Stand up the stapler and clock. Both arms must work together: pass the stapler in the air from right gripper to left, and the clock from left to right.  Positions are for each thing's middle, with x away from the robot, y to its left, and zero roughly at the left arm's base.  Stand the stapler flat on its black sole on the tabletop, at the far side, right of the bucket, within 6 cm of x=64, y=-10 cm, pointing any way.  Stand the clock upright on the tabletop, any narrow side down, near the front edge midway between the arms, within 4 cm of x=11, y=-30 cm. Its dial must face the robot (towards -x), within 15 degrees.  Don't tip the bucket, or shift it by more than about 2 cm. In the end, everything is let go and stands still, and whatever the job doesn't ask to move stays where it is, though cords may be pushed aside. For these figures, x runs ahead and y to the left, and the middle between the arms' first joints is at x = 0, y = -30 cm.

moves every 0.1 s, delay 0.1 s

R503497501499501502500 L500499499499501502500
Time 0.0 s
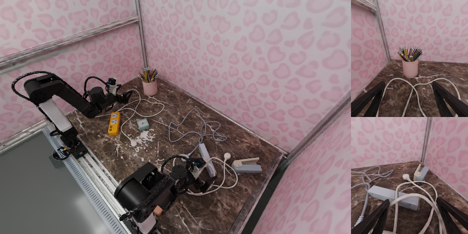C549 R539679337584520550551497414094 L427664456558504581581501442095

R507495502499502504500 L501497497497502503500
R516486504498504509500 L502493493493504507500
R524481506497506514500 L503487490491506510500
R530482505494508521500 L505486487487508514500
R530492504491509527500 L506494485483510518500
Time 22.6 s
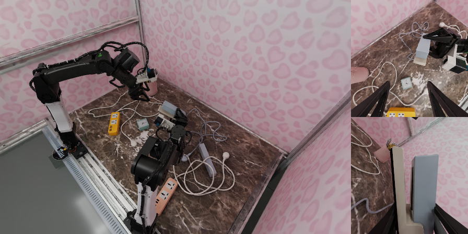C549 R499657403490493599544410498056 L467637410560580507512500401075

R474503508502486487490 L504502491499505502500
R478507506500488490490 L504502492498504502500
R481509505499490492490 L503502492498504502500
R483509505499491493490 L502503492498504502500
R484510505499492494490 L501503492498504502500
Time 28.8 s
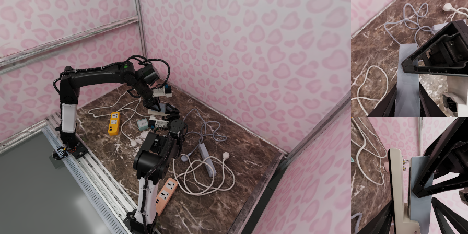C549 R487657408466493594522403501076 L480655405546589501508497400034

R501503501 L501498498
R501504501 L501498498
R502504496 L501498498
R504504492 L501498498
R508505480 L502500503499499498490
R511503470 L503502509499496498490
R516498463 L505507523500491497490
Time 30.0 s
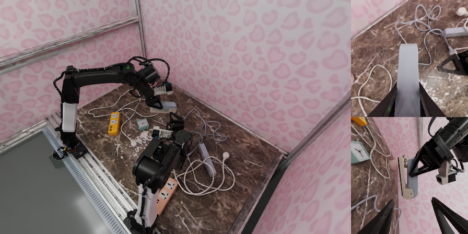C549 R492660394465495594523403504076 L481659414549587507518497402034

R503496491 L510517549503479495490
R502493494 L509516551504478495490
R502493496 L509514548504480495490
R502494496 L508514550504479495490
R502495497 L509513552505478495490
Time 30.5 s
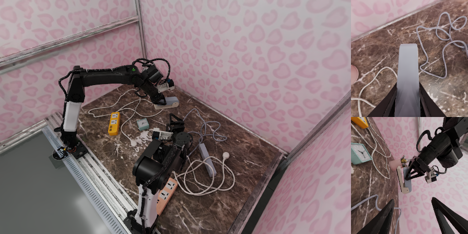C549 R492660392465494593524403503076 L484666428549585519538499407034

R502496497 L509510549505479495490
R502496497 L510504552506478493490
R501498498 L510499554506478492490
L510495551506479492490
L509498553506478492490
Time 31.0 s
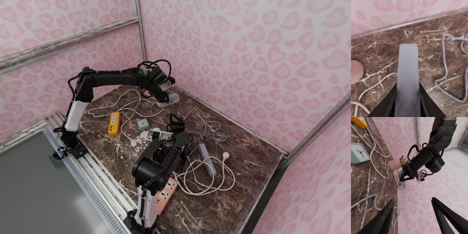C549 R493659392465494594523403502076 L487673443545583532556501417034

L507502554506477493490
L506504550506479494490
L505510550506479494490
L503514549506479495490
L503513545505481495490
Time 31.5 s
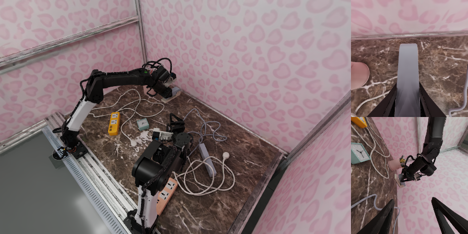C549 R493659391465493594523403502076 L491678458541580544572501431034

L502516540505484495490
L500516534505486495490
L499514530505488496490
L500507524505490496490
L499506521505492496490
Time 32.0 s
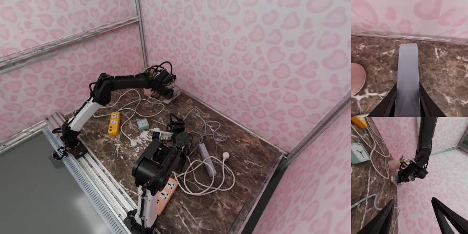C549 R493659391465493594523403502076 L492688467537579550580500440034

L499504519505494496490
L499503519505494496490
L496508517503494498490
L495510516503494499490
L494511515503494500490
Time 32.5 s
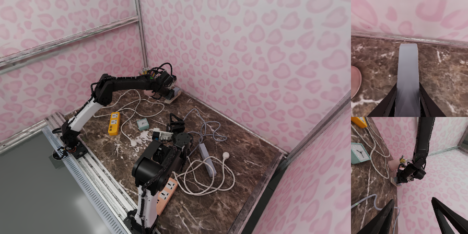C549 R493659391465493594523403502076 L494690469538576552581499442034

L494512514503495500490
L494512514502495500490
L494511514502495500490
L494508514503495499490
L495505513503495499490
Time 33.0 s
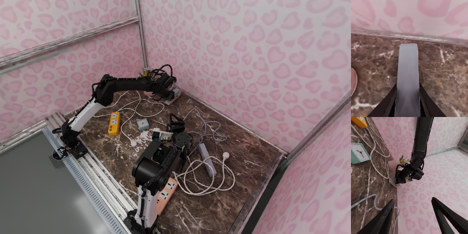C549 R493659391465493594523403502076 L494693470538576552581499442034

L494505512502495500490
L493504511502495500490
L493504511502495500490
L493504510501496501490
L495504508501497501490
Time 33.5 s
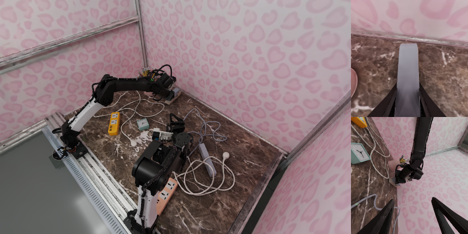C549 R493659391465493594523403502076 L493693472538575554582499443034

L497503504
L499503501
L500503499
L500503499
L500502499
L500502499
L500502499
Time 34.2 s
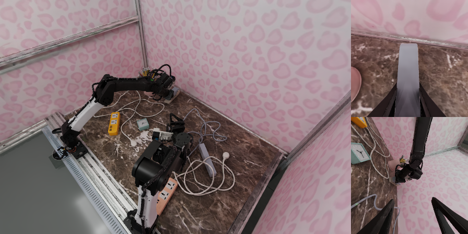C549 R493659391465493594523403502076 L492694474536575556584500446034

L500502498
L499503498
L499502498
L499502498
L499502498499500500533
L499502498499500500533
L499502498499500500528
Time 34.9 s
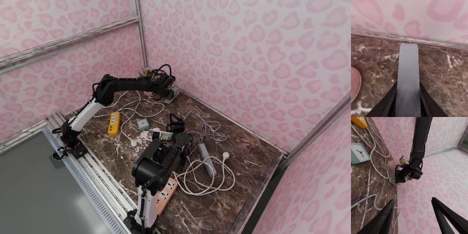C549 R493659391465493594523403502076 L492694474536574556584500446051

L499502498
L499502498
hold
L499493496
L498486492
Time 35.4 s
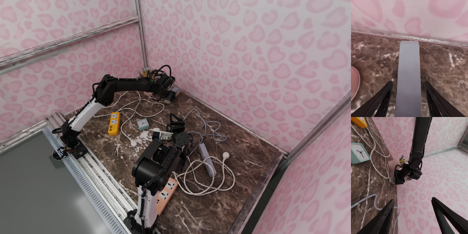C549 R493659391465493594523403502076 L492695474535575556584500446065

L492471482500501499500
L488453473501502498500
L485438468502505496500
L489429465504507493500
L489436465504508493500
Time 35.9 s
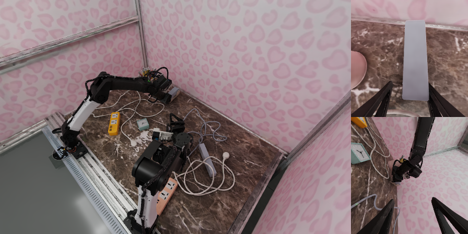C549 R493659391465493594523403502076 L484694466531580552584503445065

L487453465503510494500
L484468464502512496500
L482475462501514497500
L492473472502512495500
L494470473503513494529
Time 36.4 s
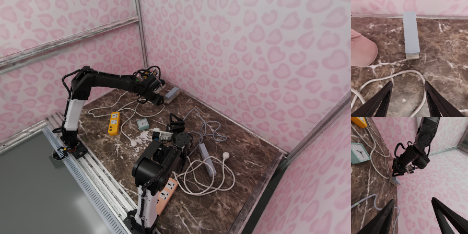C549 R493659391465493594523403502076 L473686452535581546578503437065

L493470471503513493529
L486474464502514495515
L492474471503512494500
L493473471503513494500
L490476469503513494500
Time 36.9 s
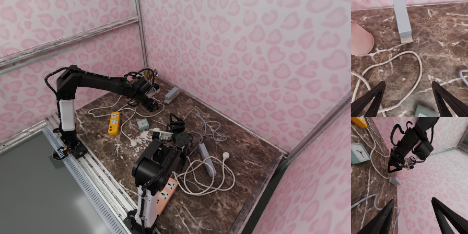C549 R493659391465493594523403502076 L465684440540582540569501428093

L484479464502515495500
L491478471502512495500
L492478471502513494500
L489481469502513495500
L482486463501514496500
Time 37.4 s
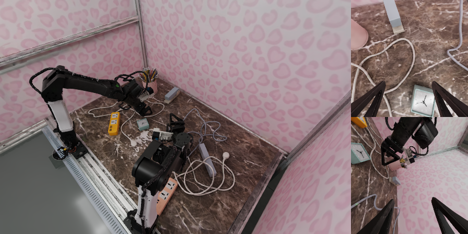C549 R493659391465493594523403502076 L457683429545583534560500420093

L489483471501512496500
L492485475501511495500
L493489477501510496500
L490493476501510497500
L494490479502509496500
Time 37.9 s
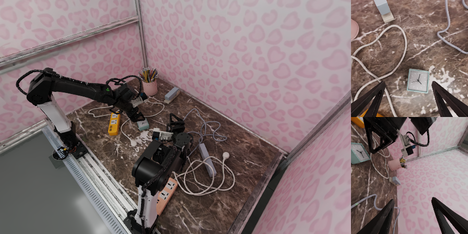C549 R493659391465493594523403502076 L449683419548584527551499414094

L497488484502508496500
L499488487502507495500
L500489489502506495500
L500490489502506495500
L502489489502506495500
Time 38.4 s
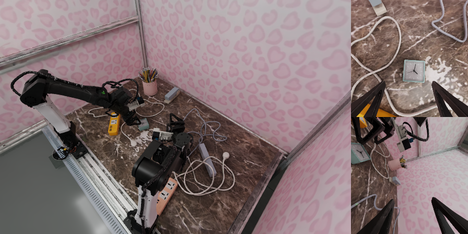C549 R493659391465493594523403502076 L445685414548584524546499411094

L502488490502506495500
L503488491502505495500
L504487493502505495500
L506487495502504495500
L506486496502504494500
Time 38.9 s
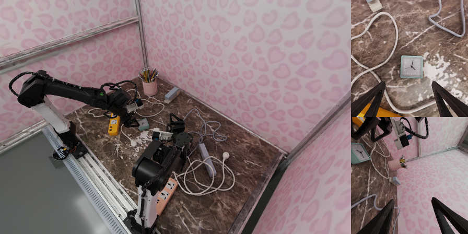C549 R493659391465493594523403502076 L444685412548585522544499410094

L506486496502504495500
L506486496502503495500
L506486497502503495500
L506487497502503495500
L505491499502502496500
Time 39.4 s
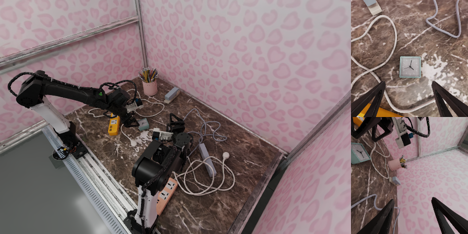C549 R493659391465493594523403502076 L444684411551583522542498409094

L503496499
hold
hold
hold
hold
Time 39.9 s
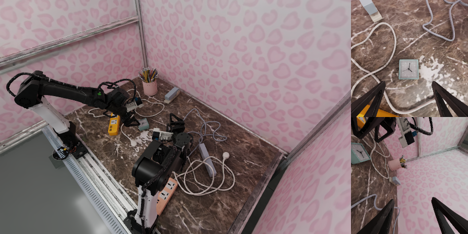C549 R493659391465493594523403502076 L445682411554581523541498409094

hold
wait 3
L501503501499500501493
L502506501499500502493
L506514503498500505495
L509522505498500507500
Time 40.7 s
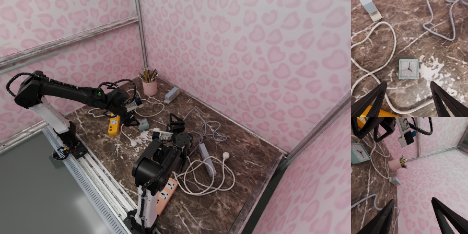C549 R493659391465493594523403502076 L445682411553582522541498409088

L513527506497500508500
L514523507497499507500
L515516507498499505500
L513512507498499504500
L510511506499499503500
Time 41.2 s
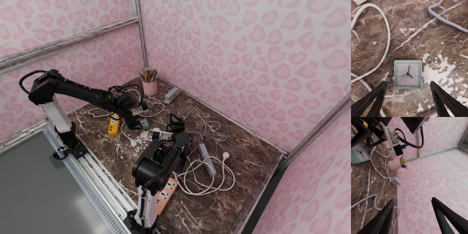C549 R493659391465493594523403502076 L448692412544588519541500409087

L508510506499499503500
L507510505499499503500
L508509506498499503500
L506507505
L506507505
